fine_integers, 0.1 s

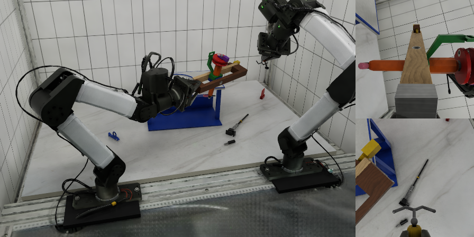R 211 -268 330, 64 -5 -77, -27 -95 -16, 11. L 179 -17 261, 54 -84 -1, -21 -14 97, 24. Camera -759 259 685, 85 -19 -49, -22 -98 0
21078,-26753,32968,-28595,4816,-10393,1073,17879,-1699,26053,15974,2512,6422,2389

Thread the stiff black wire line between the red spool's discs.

23397,-24641,37987,-26593,4247,-12146,0,17595,-2087,26337,15824,2418,6259,0
